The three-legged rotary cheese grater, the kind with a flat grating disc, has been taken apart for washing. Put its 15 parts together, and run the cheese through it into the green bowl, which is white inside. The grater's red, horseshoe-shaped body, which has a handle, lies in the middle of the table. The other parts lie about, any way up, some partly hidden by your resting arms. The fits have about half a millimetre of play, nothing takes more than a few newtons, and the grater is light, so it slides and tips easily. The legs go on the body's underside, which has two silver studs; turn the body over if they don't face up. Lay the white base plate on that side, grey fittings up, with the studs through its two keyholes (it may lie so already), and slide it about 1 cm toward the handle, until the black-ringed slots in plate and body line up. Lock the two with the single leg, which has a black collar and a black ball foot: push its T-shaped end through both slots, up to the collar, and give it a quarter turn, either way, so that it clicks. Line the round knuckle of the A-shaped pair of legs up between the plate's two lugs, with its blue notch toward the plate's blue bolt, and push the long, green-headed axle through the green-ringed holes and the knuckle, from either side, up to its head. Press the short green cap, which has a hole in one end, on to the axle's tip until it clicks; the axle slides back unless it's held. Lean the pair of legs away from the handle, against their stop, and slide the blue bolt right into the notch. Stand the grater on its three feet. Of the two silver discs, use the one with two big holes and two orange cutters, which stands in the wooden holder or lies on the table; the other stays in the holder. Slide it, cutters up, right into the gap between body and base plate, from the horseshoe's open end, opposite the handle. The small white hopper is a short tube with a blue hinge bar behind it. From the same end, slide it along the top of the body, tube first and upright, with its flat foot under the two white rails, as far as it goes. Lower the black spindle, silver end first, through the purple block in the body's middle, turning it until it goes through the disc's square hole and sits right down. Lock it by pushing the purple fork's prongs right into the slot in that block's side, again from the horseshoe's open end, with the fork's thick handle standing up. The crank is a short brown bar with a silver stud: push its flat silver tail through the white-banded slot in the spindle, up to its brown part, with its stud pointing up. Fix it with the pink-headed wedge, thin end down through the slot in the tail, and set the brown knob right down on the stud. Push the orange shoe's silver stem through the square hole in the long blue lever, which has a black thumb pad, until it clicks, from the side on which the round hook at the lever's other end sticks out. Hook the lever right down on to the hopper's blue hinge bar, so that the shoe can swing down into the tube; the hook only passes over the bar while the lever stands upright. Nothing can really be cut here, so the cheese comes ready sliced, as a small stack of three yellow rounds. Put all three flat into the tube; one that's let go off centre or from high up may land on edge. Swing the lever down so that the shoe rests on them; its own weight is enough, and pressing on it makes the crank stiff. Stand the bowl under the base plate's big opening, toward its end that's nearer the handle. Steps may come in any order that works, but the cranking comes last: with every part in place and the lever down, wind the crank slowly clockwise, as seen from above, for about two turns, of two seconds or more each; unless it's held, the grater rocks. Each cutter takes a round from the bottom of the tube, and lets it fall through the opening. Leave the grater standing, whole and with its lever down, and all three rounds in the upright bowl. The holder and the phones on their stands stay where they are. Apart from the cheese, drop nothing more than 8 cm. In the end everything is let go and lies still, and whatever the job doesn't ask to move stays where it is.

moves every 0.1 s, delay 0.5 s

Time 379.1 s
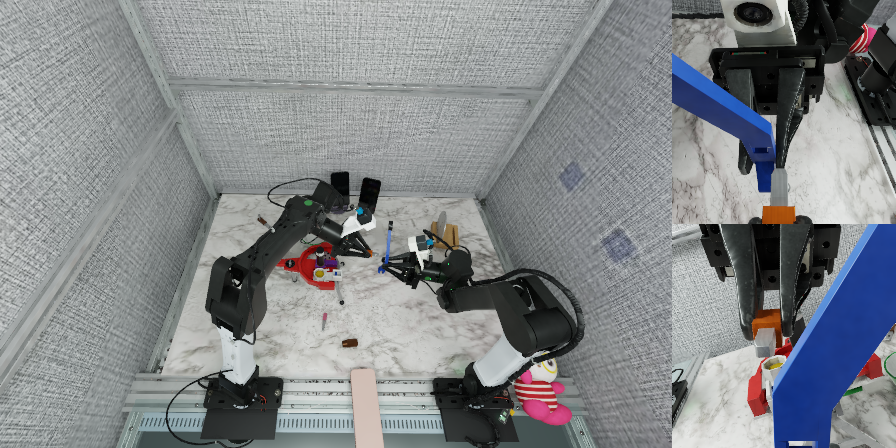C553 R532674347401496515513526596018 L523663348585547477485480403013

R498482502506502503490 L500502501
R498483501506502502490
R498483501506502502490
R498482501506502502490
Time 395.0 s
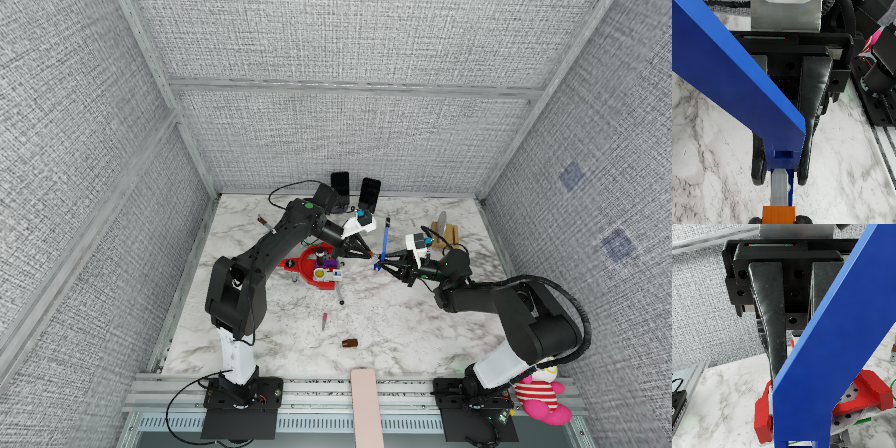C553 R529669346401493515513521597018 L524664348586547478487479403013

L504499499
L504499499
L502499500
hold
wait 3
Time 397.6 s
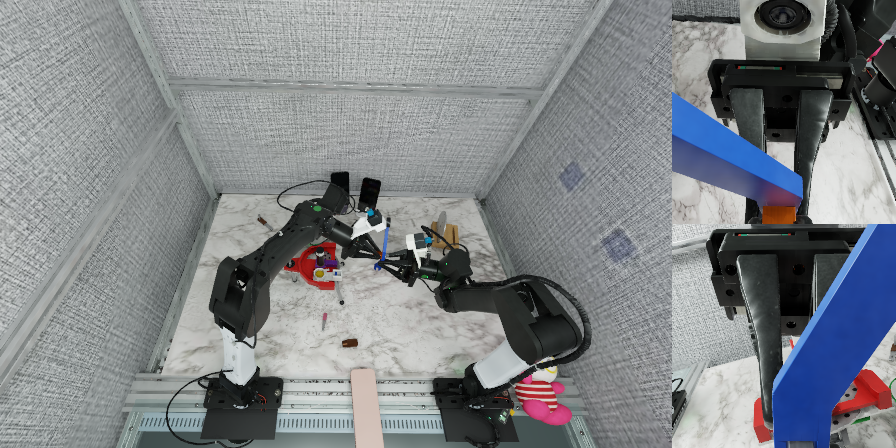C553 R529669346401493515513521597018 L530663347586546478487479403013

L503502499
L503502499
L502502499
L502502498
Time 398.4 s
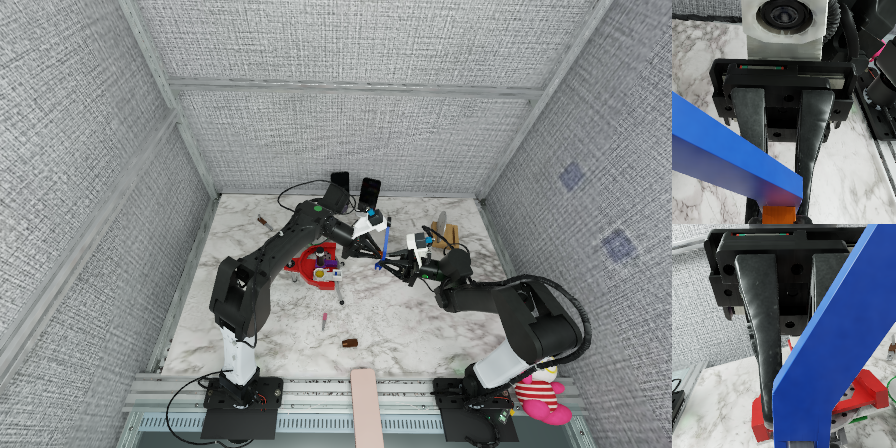C553 R530669347401493516514521597018 L530663348586546479487479403013

L501501498
L501501498
L501501498
L501501499500500500514
L500500500500500500514
L500500500500500500512
R502499502 L492500506
R503499503 L487498509498497501500
R503499502 L485497510498496501500
R502499502 L483496511498496501500
R502499501 L481495510498497501500
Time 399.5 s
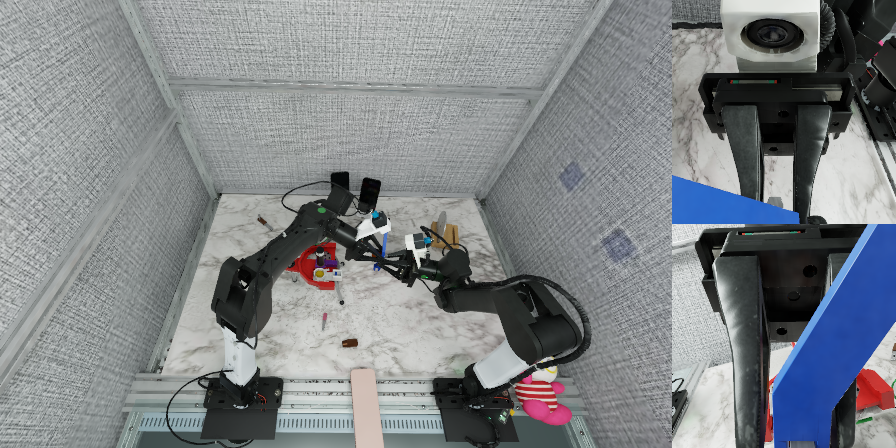C553 R529669346401493514512521597018 L533664346585547477484481403026

R501499501 L480494509498497501500
L479493509498497500500
L478493509498497500500
L478492508498497500500
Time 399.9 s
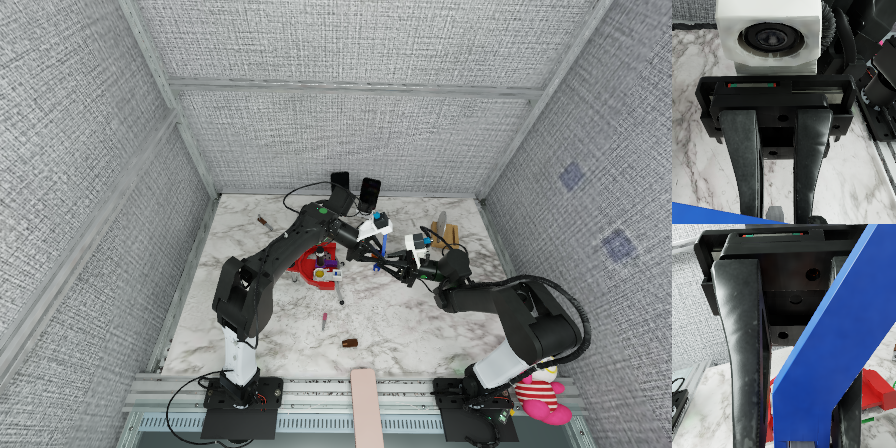C553 R529669346401493514512521597018 L533664346586547477484481403026

L477490508
L476488508
L477488507
L477489506
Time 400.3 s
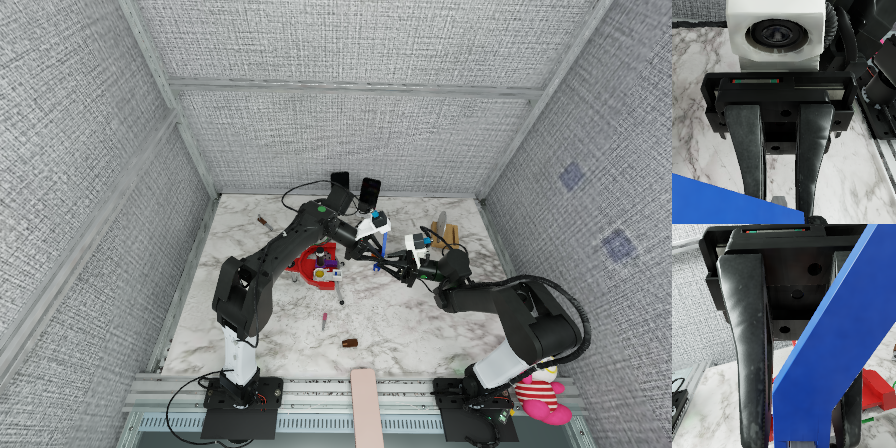C553 R529669346401493514513521597018 L532663347585547478485481403026

L478490505
L477490505
L477489505
L479491505497498500500
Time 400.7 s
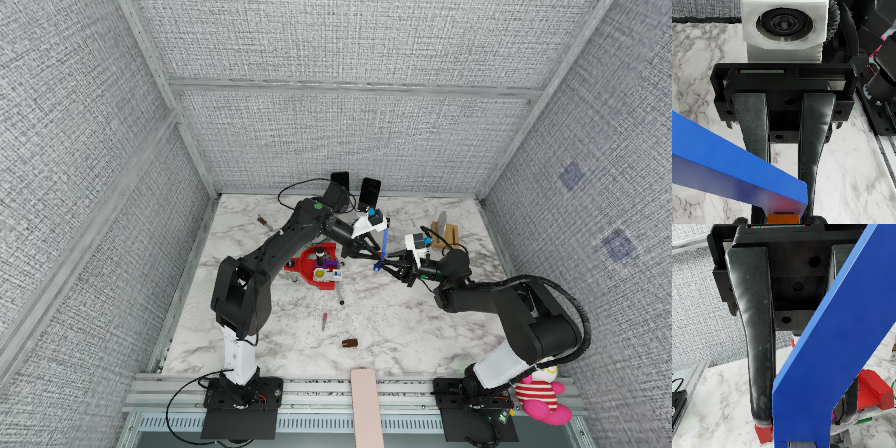C553 R529669346401493515513521597018 L529662348585547479486481403026

L482493504497498500500
L484494503497499499500
L485496503497498499500
L485495504497498499500
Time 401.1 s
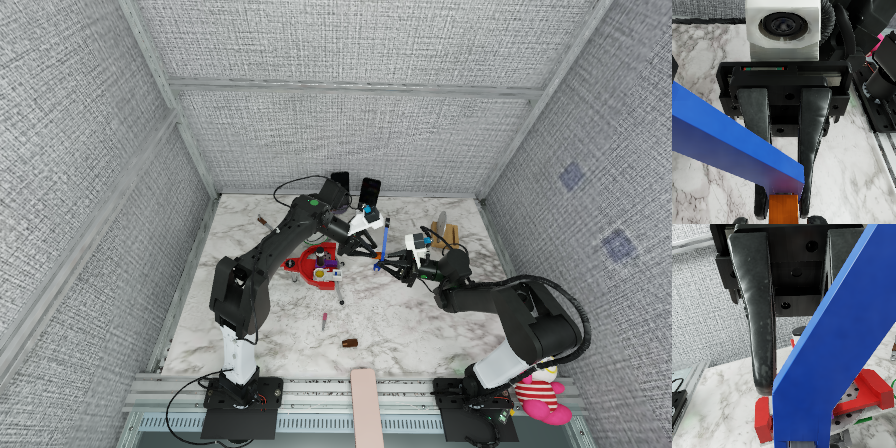C553 R529669346401493515513521597018 L527661349585548479486482403026

L485495504497498499500
L487495503497498500500
L493495500
L498496498
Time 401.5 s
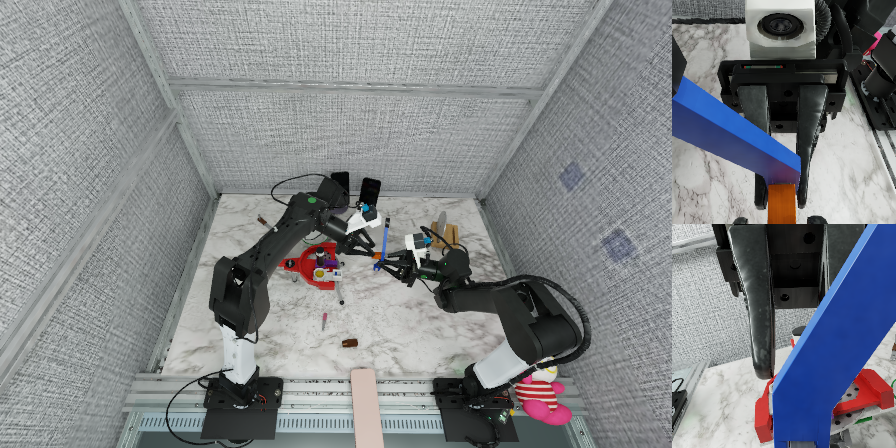C553 R529669346401493515513521597018 L526660349585548478485482403026

L499498498
hold
hold
hold
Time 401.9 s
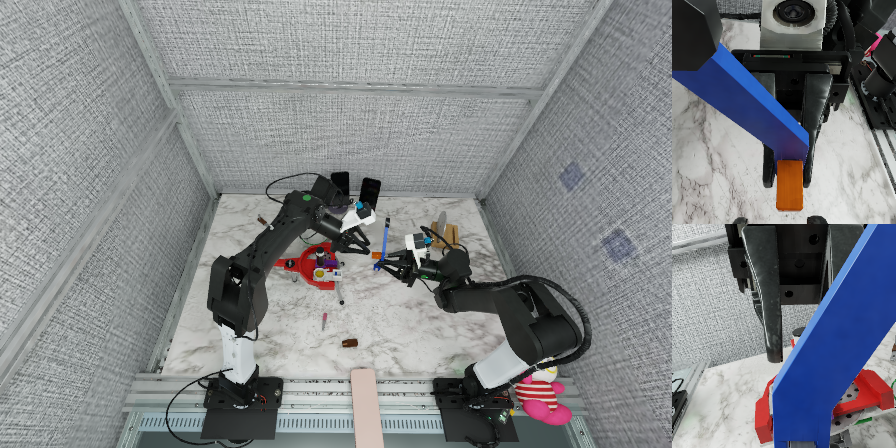C553 R529669346401493515513521597018 L522659350586547479488479403026

hold
R502499501502500498490 L498496501501500500518
R503499502503501496490 L495494502501499500518
R503497501506502494490 L491489502502500499510
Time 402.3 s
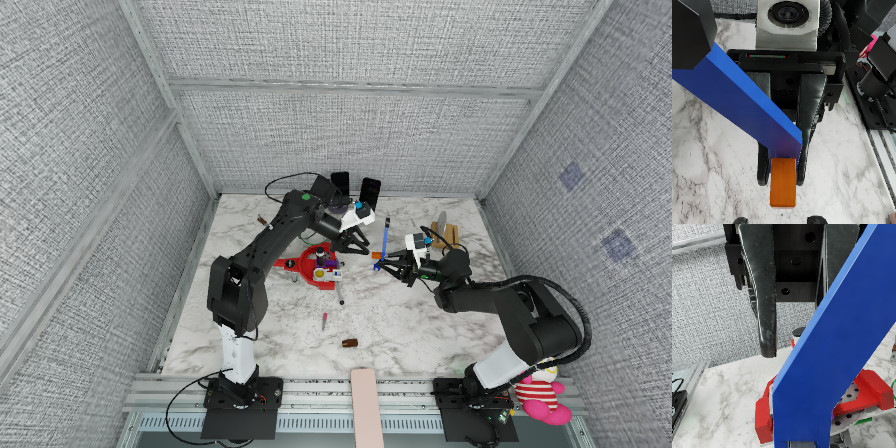C553 R529669346401493515513521597018 L522659349586547478487478403026

R502498499508501492490 L488486501503500499500
R501501499508501491490 L486475499509501496500
R501504500507502490490 L486467496514503494500
R501506500506502490490 L486459494519504492500
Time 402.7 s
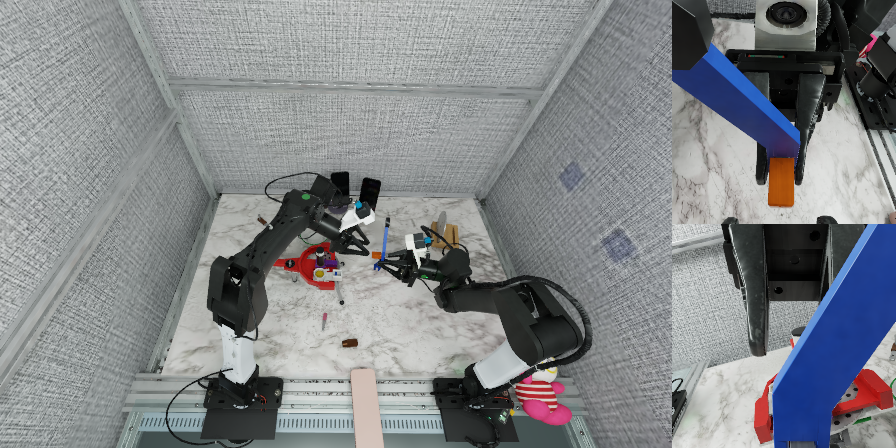C553 R529668346401494516514520597018 L522658350586547478487479403043

R500506499506502489490 L486451492523504491500
R500505499507501489490 L486450491524505490500
R499505499507501490490 L488454492523505491500
R499507498505500492490 L491467494517504493500
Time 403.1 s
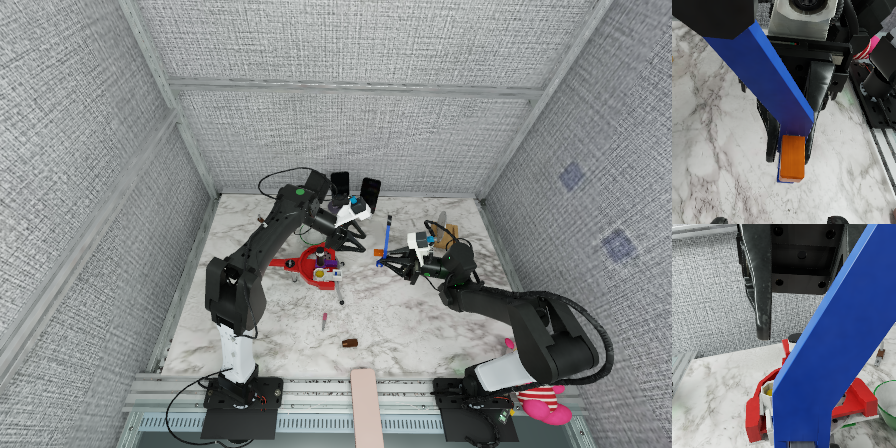C553 R530665346401499517517509598018 L518654351587546481487485402044

R499508497503499493490 L493475495514503495500
R498506497503499493490 L493480495511502496500
R498503497504499494490 L493479496511502496500
R497501496504498495490 L493478495510502496500
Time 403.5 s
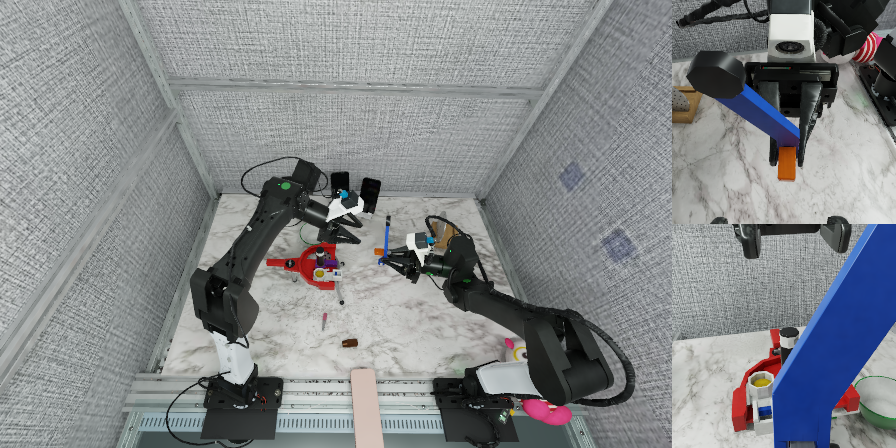C553 R531663346402505520520498598018 L514639350590542488483510402044

R497502496503498496490 L494479494509502496500
R497502496502497497490 L496485494507501497500
R497499496504498496490 L497491495504500498500
R498497495507499493490 L498494496
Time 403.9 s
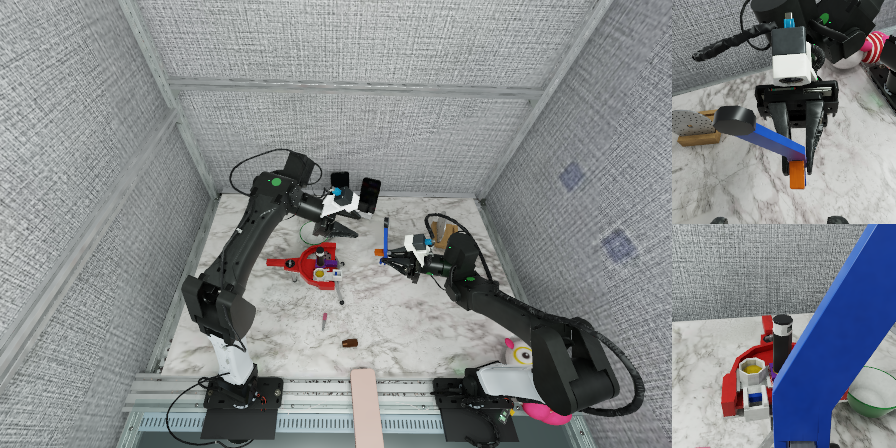C553 R532664347403511524523493597018 L513634350591540491481522404044

R498494495510499491490 L498496497
R498495495511499490490 L499498498
R498498495510499489490 L499498499
R498501494510500488490 L499498499
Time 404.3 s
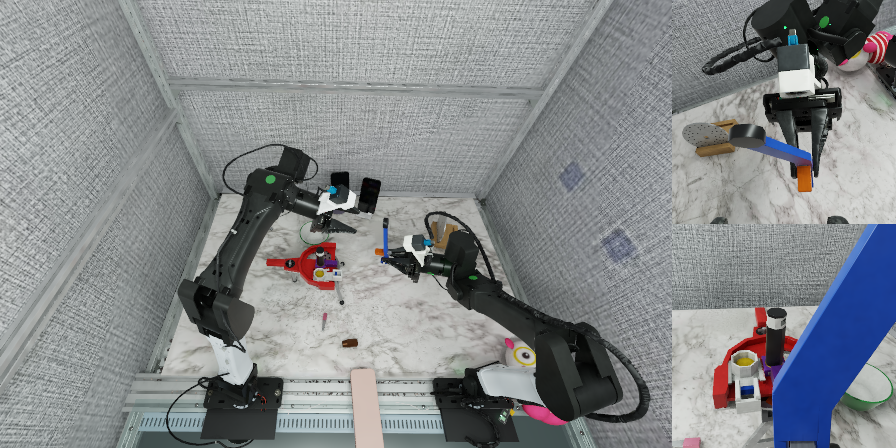C553 R532665347404514525523489597018 L512630349592538492480529406044

R497503494506499491490
R497503495504498494490
R496504496501497497490
R496503496500497498490
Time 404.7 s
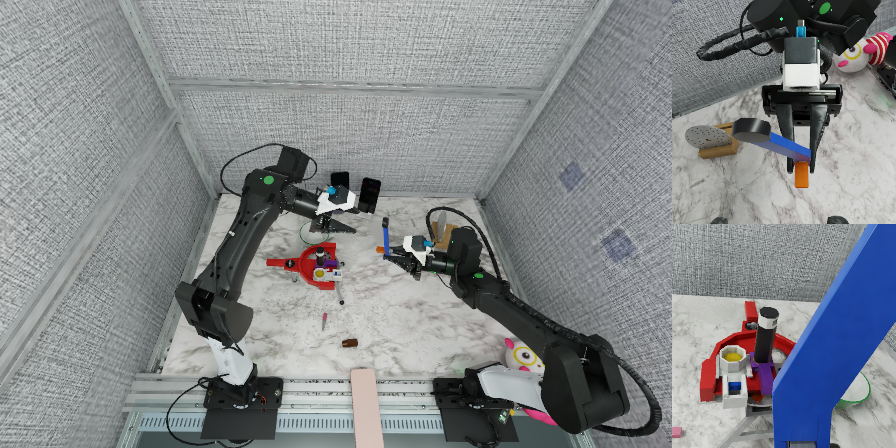C553 R533661348406519529525476594018 L512629348592538492480530407044

R495501496500497499490
R495499496500496500490
R495499497500497501490
R496500498
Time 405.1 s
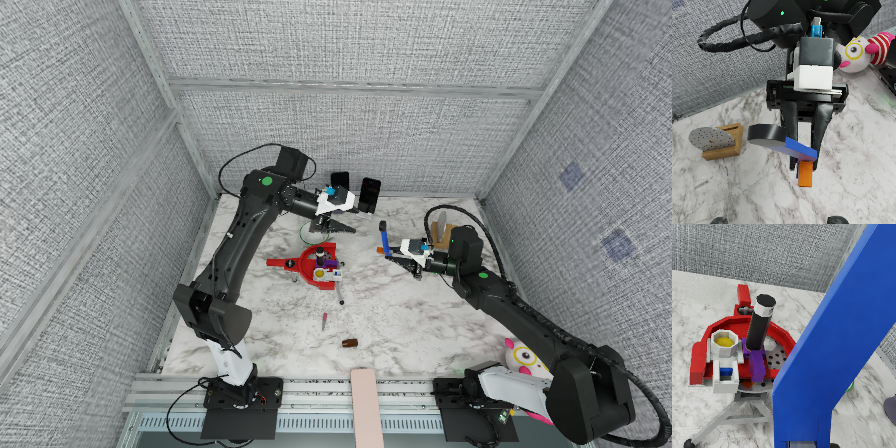C553 R533662347408524532524468592018 L511628348593537493480532407044

R497501498
R498501498
hold
hold
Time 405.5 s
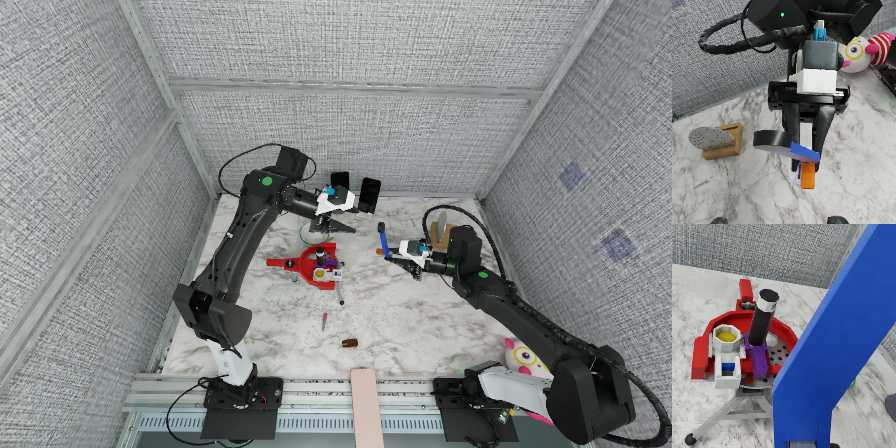C553 R533662347409525532523468592018 L511628348593537493480531407044

hold
hold
hold
hold
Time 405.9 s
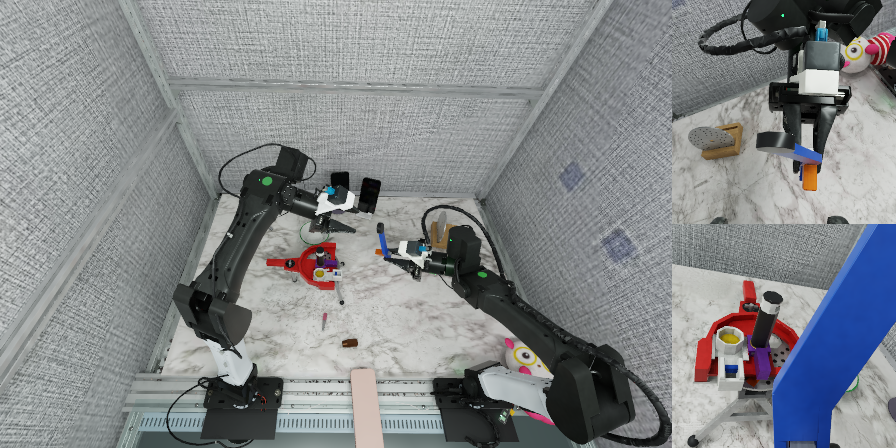C553 R532662346408525530522468592018 L511628348593537493480531407044

R500502500
R500502500
R500502500 L509503499500501502500
R500502500 L519505498501502503500
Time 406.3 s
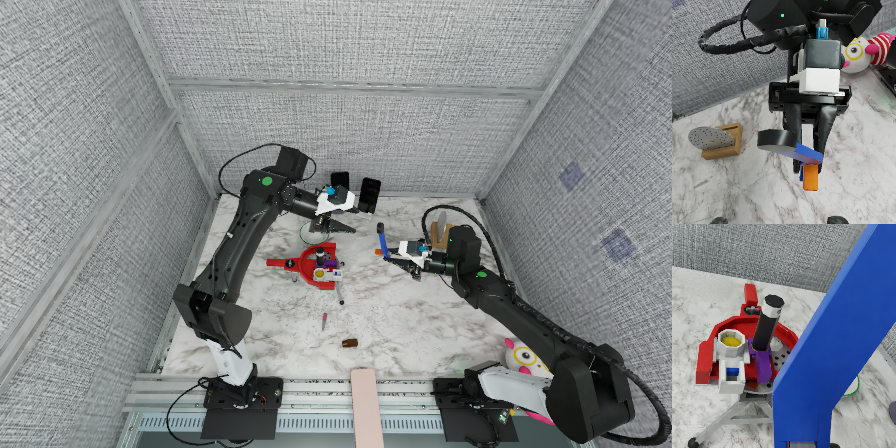C553 R532661346408524530521468592018 L511628348593537493480531407044

R500502500 L528507498502502503500
R501502500 L532509501503501504500
L528510506503500504500
L522513510502498504500
L519514512501497503500
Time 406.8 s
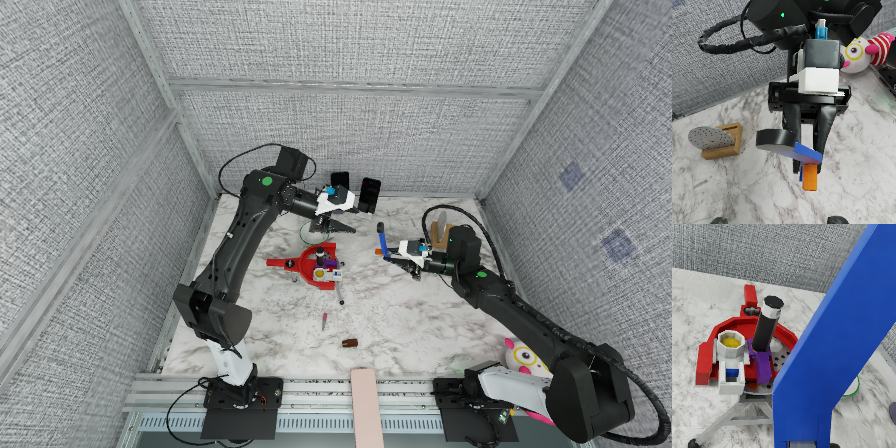C553 R532661346408524530522468592018 L512628348592537492480530407044

L517512510502497502500
L514511508502498502500
L512509507502498502500
L512507507502498502500
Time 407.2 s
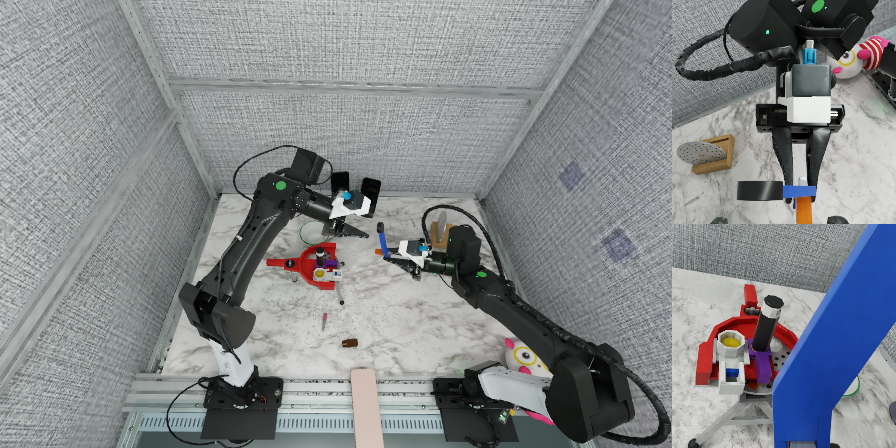C553 R532661346408524530521468592018 L520629345591539489476531408044

L513509506502498502500
L514511506502498502500
L513511506502498502500
L509508507502498501500
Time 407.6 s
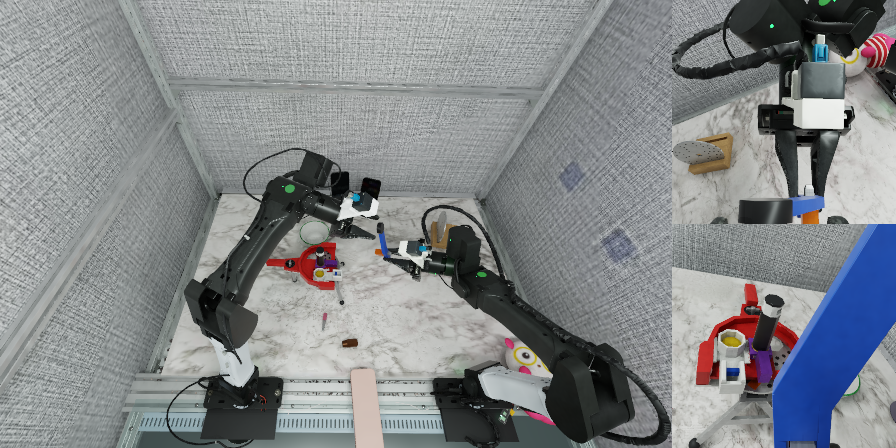C553 R532662346408524530521468592018 L523631346591539490477531408044

L507505507503498501500
L505504506502498501500
L505503506503499501500
L504504505502499502500
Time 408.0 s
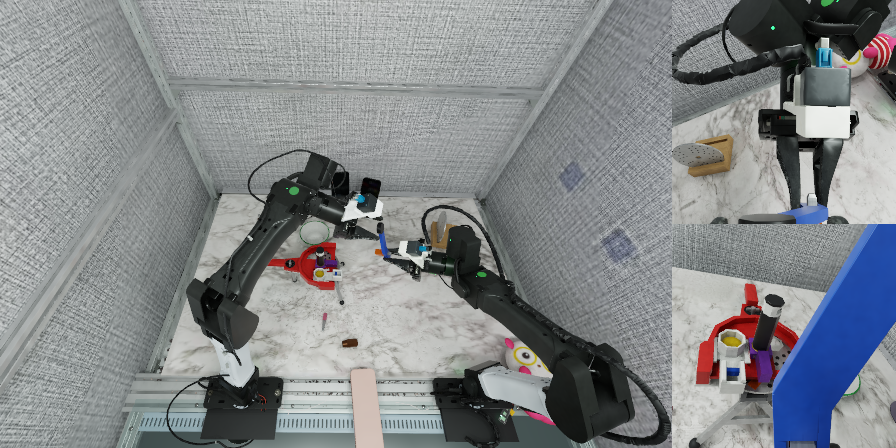C553 R532662346408524530521468592018 L526632346591540490477530408044

L504504504
L504503504
L503501504
L501499503
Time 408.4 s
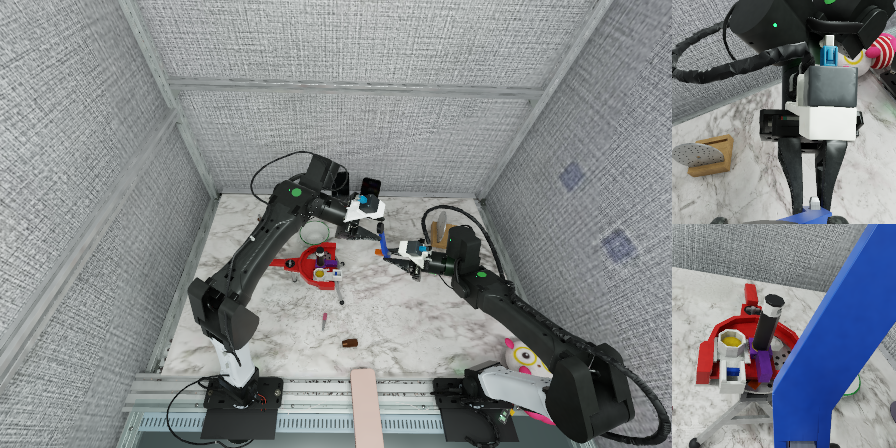C553 R532662346408524530521468592018 L527633346591540491477530407044

L500498501
L499498499
hold
hold
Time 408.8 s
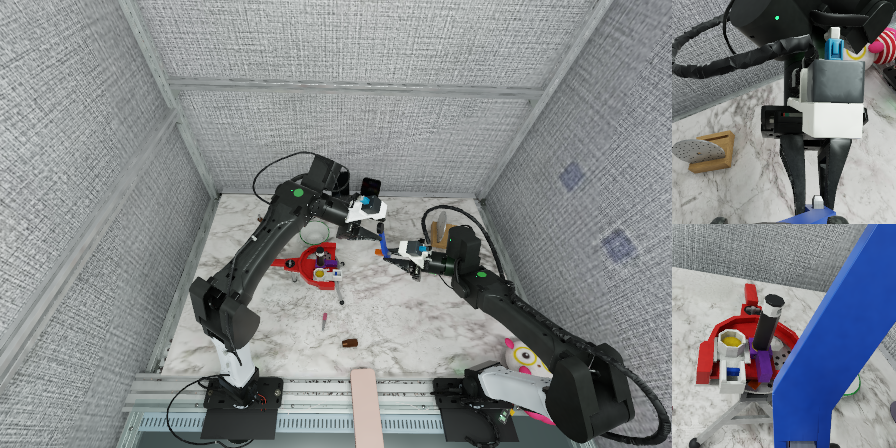C553 R532662346408524530521468592018 L528634347591541492477530407044

hold
hold
hold
L500500499500500500460
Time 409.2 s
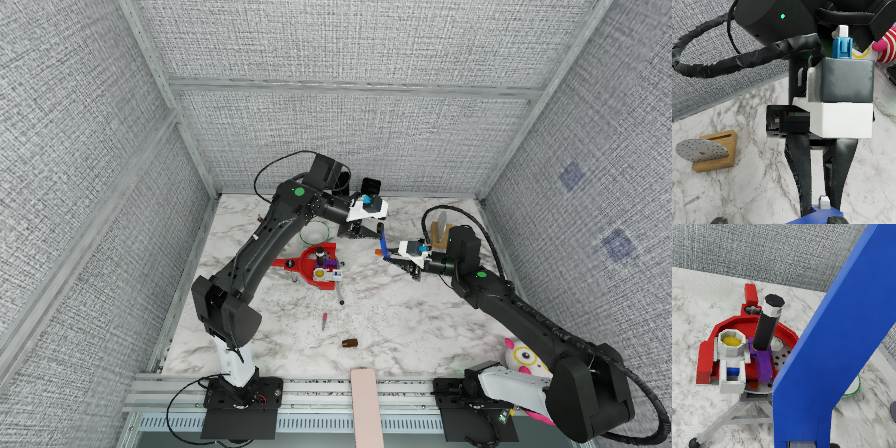C553 R532662346408524530521468592018 L528634348591541492478531408044

L500500499500500499460
L500499500501500499476
L500500500500500499476
L500499500500500499476
hold
